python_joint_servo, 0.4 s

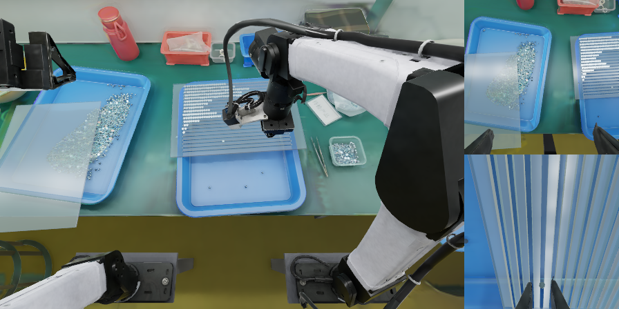R joints 22 112 84 -62 -1 -73, 333 -90 55, -1 2 -100, 100 9 -1, 15. L joints 14 77 100 -84 7 11, 276 275 311, 49 0 -87, 1 -100 1, 92. Camera 50 1 552, 40 0 -91, 0 -100 0
right.servo_j([0.383, 1.958, 1.461, -1.085, -0.018, -1.272])
right.gripper.move(0.015)
left.servo_j([0.236, 1.348, 1.737, -1.470, 0.128, 0.197])
left.gripper.move(0.092)

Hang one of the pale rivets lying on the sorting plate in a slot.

right.servo_j([0.376, 1.957, 1.446, -1.071, -0.019, -1.285])
